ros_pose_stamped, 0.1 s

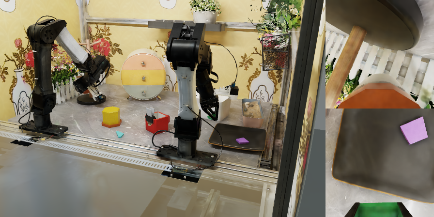R 224 -347 95, 17 -33 -93, -96 -27 -8, 43. L 364 363 101, 48 72 -50, -87 35 -34, 70. Camera -887 -568 528, 87 34 -34, 37 -93 0
right_pose: {position: {x: 0.2235, y: -0.3473, z: 0.0950}, orientation: {x: 0.779, y: -0.599, z: 0.171, w: 0.077}}
right_gripper: {position: 0.0431}
left_pose: {position: {x: 0.3644, y: 0.3628, z: 0.1011}, orientation: {x: -0.551, y: 0.666, z: 0.145, w: 0.481}}
left_gripper: {position: 0.0695}

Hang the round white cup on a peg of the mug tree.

right_pose: {position: {x: 0.2255, y: -0.3176, z: 0.1011}, orientation: {x: 0.808, y: -0.531, z: 0.248, w: 0.064}}
right_gripper: {position: 0.0361}
left_pose: {position: {x: 0.3596, y: 0.3638, z: 0.0948}, orientation: {x: -0.550, y: 0.670, z: 0.150, w: 0.475}}
left_gripper: {position: 0.0607}
